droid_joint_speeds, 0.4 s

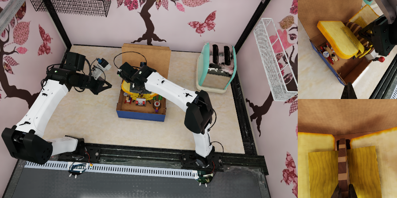R joints 54 113 106 -66 25 54, 310 12 169, 49 -3 -87, -4 -100 1, 9. L joints -8 69 68 -57 36 19, 261 162 240, 32 -65 -69, -68 -66 31, 0. Camera -184 -35 915, 50 1 -87, 6 -100 2

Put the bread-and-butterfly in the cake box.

[0.00, -0.01, -0.22, 0.20, 0.00, 0.00, 1.00, 0.00, 0.00, 0.00, 0.00, 0.00, 0.00, 1.00]
